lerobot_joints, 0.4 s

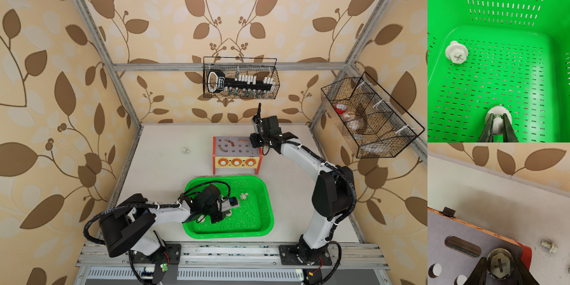R joints 20 105 87 -26 0 -1, 486 -134 178, 67 24 -70, 34 -94 0, 31. L joints -53 84 29 7 19 21, 164 5 37, 13 -69 -71, -98 -18 -1, 11. Camera -112 57 875, 63 2 -77, 1 -100 -1
{"right_j1.pos": 19.5, "right_j2.pos": 105.4, "right_j3.pos": 87.5, "right_j4.pos": -26.5, "right_j5.pos": 0.4, "right_j6.pos": -0.6, "right_grip.pos": 32, "left_j1.pos": -52.6, "left_j2.pos": 84.0, "left_j3.pos": 29.2, "left_j4.pos": 6.8, "left_j5.pos": 18.8, "left_j6.pos": 20.6, "left_grip.pos": 12}

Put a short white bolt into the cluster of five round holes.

{"right_j1.pos": 19.7, "right_j2.pos": 105.5, "right_j3.pos": 87.0, "right_j4.pos": -26.1, "right_j5.pos": 0.2, "right_j6.pos": -0.5, "right_grip.pos": 0, "left_j1.pos": -52.6, "left_j2.pos": 84.0, "left_j3.pos": 29.2, "left_j4.pos": 6.8, "left_j5.pos": 18.8, "left_j6.pos": 20.6, "left_grip.pos": 0}
